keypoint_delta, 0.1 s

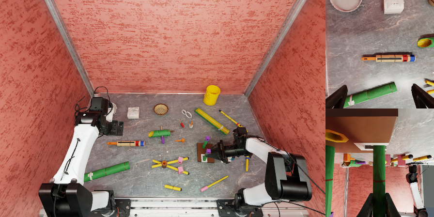R 241 791 346, -86 51 8, -9 1 -100, 15. L -244 678 413, 0 92 39, 100 0 0, 94. Camera 883, 1 77 63, 100 -1 0

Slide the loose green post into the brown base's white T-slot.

R499500508498500484502500515 L500500500500500500500500500
